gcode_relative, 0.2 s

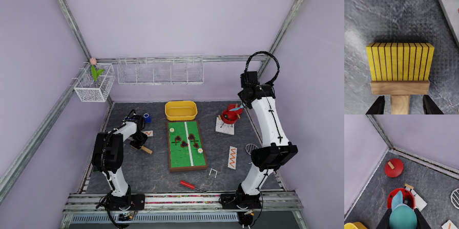R 436 -374 326, 53 -50 -69, -83 -48 -29, 23. L 322 261 23, 2 -1 -100, 87 -50 2, 46. Camera -118 54 877, 64 0 -77, -1 -100 -1

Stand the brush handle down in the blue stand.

T1 G91 G1 X0.0 Y0.0 Z0.0 A0.0 B0.0 C0.0 S0.0
T2 G91 G1 X0.0 Y0.0 Z0.0 A0.0 B0.0 C0.0 S47.4
